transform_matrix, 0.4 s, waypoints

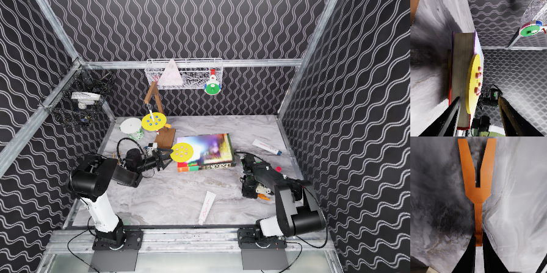R 197 -274 14, -1 0 -100, -98 20 1, 12. L 364 107 108, 50 -85 -15, 8 -13 99, 59. Camera -126 -70 867, 63 0 -78, -1 -100 -1
right matrix: -0.202 -0.979 -0.013 0.197 -0.979 0.202 0.001 -0.274 0.002 0.013 -1.000 0.014; gripper: 0.012
left matrix: 0.863 0.078 0.498 0.364 0.504 -0.127 -0.854 0.107 -0.003 0.989 -0.149 0.108; gripper: 0.059

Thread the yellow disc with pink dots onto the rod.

right matrix: -0.199 -0.980 -0.010 0.198 -0.980 0.199 0.005 -0.273 -0.003 0.011 -1.000 0.028; gripper: 0.000
left matrix: 0.858 0.079 0.507 0.366 0.513 -0.119 -0.850 0.107 -0.007 0.990 -0.143 0.106; gripper: 0.060
